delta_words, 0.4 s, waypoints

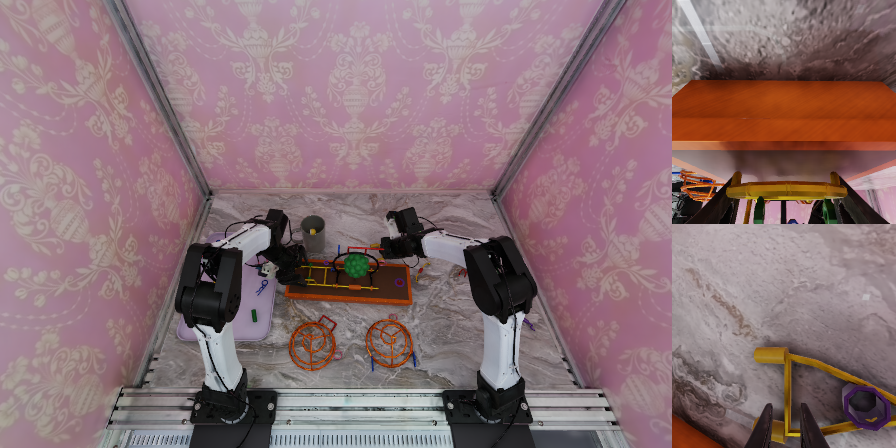R 159 848 567, -34 84 42, 94 26 22, 20. L -100 821 462, 51 86 -2, 6 -1 100, 65. Camera 882, 0 78 63, 100 0 0

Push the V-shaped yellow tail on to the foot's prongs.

R left 6 down 18 away 10 cw 1 close 1 L right 0 tipaway 0 close 4
